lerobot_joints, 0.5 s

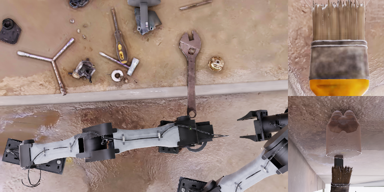R joints -34 134 80 -78 -26 26, 247 -377 209, -24 70 -67, -94 -33 -1, 57. L joints -70 147 129 -86 -1 11, 150 -109 239, -5 23 -97, -99 -14 2, 19. Camera 74 -63 1467, 17 4 -99, 21 -98 0
{"right_j1.pos": -34.3, "right_j2.pos": 133.5, "right_j3.pos": 80.0, "right_j4.pos": -77.8, "right_j5.pos": -26.3, "right_j6.pos": 26.4, "right_grip.pos": 62, "left_j1.pos": -70.3, "left_j2.pos": 147.1, "left_j3.pos": 129.5, "left_j4.pos": -85.9, "left_j5.pos": -1.5, "left_j6.pos": 11.3, "left_grip.pos": 20}

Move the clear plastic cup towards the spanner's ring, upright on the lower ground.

{"right_j1.pos": -34.4, "right_j2.pos": 135.2, "right_j3.pos": 81.5, "right_j4.pos": -78.7, "right_j5.pos": -27.1, "right_j6.pos": 27.0, "right_grip.pos": 63, "left_j1.pos": -70.3, "left_j2.pos": 146.9, "left_j3.pos": 128.9, "left_j4.pos": -85.3, "left_j5.pos": -2.2, "left_j6.pos": 11.2, "left_grip.pos": 0}
